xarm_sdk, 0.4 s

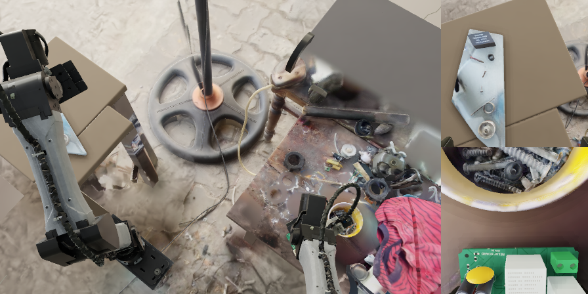R 298 -125 15, 22 -13 -97, -46 -89 1, 80. L 164 509 336, 20 52 -83, 94 -35 0, 93. Camera 60 -12 1067, 28 21 -94, 60 -80 0
right.set_servo_cartesian([298.2, -124.9, 15.1, 179.4, -14.6, -27.2])
right.set_gripper_position(726)
left.set_servo_cartesian([163.8, 508.9, 336.2, 179.8, -34.1, 69.9])
left.set_gripper_position(850)

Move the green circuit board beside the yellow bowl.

right.set_servo_cartesian([298.3, -122.7, 14.8, 179.9, -14.0, -26.5])
right.set_gripper_position(552)
left.set_servo_cartesian([163.8, 508.6, 336.2, 179.7, -34.1, 69.9])
